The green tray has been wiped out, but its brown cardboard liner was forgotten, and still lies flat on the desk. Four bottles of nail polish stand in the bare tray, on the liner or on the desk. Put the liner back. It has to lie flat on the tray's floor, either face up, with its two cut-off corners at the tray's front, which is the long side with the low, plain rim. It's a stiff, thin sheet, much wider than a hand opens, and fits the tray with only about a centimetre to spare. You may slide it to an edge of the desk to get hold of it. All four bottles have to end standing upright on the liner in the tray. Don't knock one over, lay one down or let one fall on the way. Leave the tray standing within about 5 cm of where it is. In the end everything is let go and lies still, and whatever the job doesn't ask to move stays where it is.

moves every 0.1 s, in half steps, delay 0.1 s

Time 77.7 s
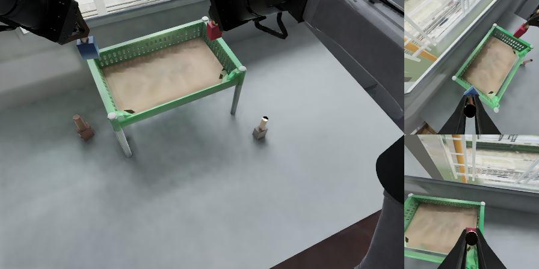C559 R508590376457565562583500556016 L452584355528581552589499454014

R450524493 L538562549499480502490
R459538494497506500490 L532562547500476503490
R466538499500506500490 L526558545502478501490
R472548504 L527566538500482503490
R479552504 L520564533500486503490
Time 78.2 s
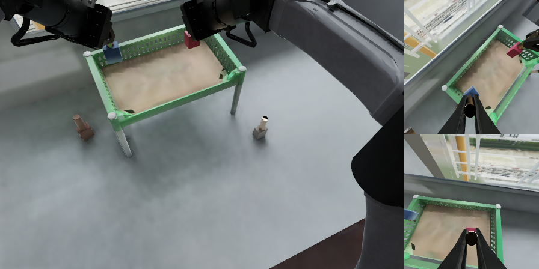C559 R497594374458567561582500557016 L460593360524581554592498462014

R487546508503506502490 L514556531500488503490
R492538511503506502490 L514552528502490501490
R493530512505504504490 L513550522503492502490
R494526511506504505490 L511548518500494503490
R497522508505504504490 L511538516500494503490
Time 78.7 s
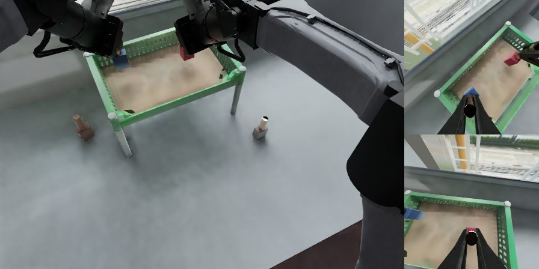C559 R495602373459568561583500556016 L461600363521581554594498466014

R497518508505504504490 L510530517503494502490
R497512508505502504490 L509536514502494504490
R496518505505502504490 L509540512
R498522503 L509538512
R498524503 L509536512
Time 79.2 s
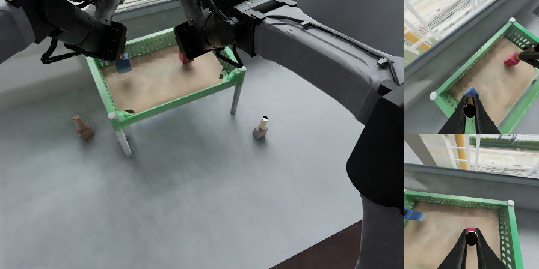C559 R495606374458567561583500556016 L461603363520581555594499467014

R496514505 L507534510
R496508505 L507528510
R498506503 L507522510
R498506503 L507522510
R499508502 L508522509
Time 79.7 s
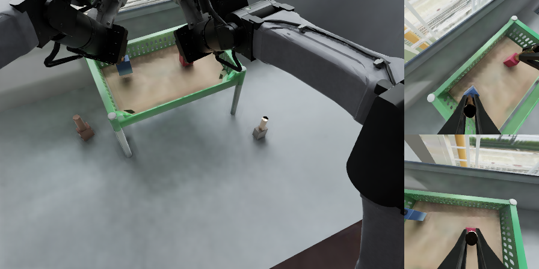C559 R494607374458567562583500556016 L461604364520581555594499467014

R499504502 L508522509
L507522508
R504504498 L504522505
R504504498 L498514503
R504504495 L497504500
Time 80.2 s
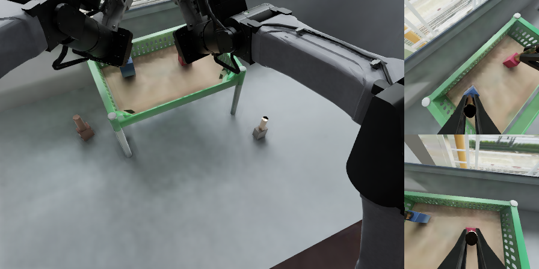C559 R494608375458565563583500556016 L463607365519581555595500468014

R504504495
R504504495
R504504495
R504504495
R504504495
R504504495
R504504495
R504504495
R504504495
R504504495
R504504495
R504504495
R504504495
R504504495
R502504497
R502504497
R502504497
R502504497498500499531 L500498500500500500532
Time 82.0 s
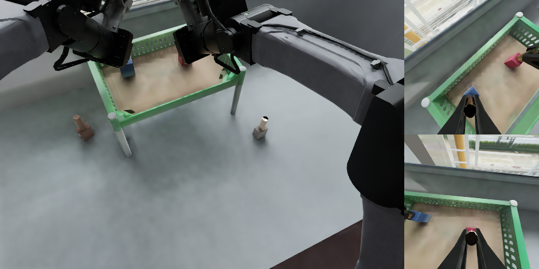C559 R494608375458565563583500555016 L462608365518581556595500469014

R502504497498500499531 L500498500500500500532
R500498500498500499522 L500498500500500500523
R493474512506500505500
R490466517511500508500
R488464519511500508500
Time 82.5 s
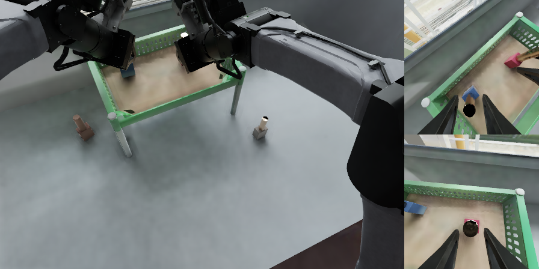C559 R496613372461571559583500555045 L462608365518581556595500469044

R505452496511502508500 L494480481
R521440476510504507500 L487462460501496498500
R537434451506506505500 L482444441
R533440457506506505500 L484442448
R540460450503510502500 L480450440503492500500
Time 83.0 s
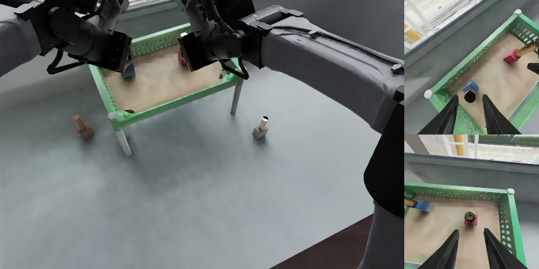C559 R498606368460568562584500554045 L461605361518581556595500469044

R550494440496514499500 L477476428499490502500
R561514426491516496500 L474494412496486502500
R547506445492514497500 L479488434499488502500
R547500445496514499500 L473486439503488500500
R551506439494514498500 L463490439504486501500
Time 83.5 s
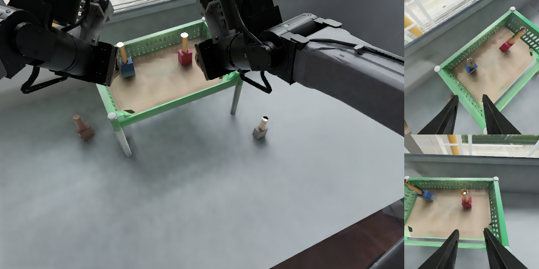C559 R507602359465568564588501547045 L458601349516581557596500474044

R563520423491516496500 L456500429502484501500
R549512442492514497500 L466488452507486500500
R550512440492514497500 L464486458508486499500
R555518437491516496500 L459492454508484499500
R567528421488518493500 L452500444508484499500
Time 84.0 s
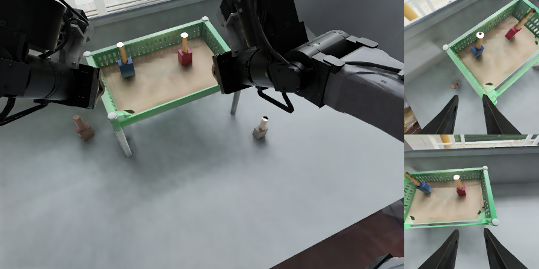C559 R516602348470570565592502540045 L451603336512581557598500480044

R553522437489514494500 L463492459510486500500
R556524439491514496500 L459488461510486500500
R561536439489516494500 L453492459510484500500
R573548427486518492500 L444502445507482500500
R559536445489516492500 L453496459507484500500
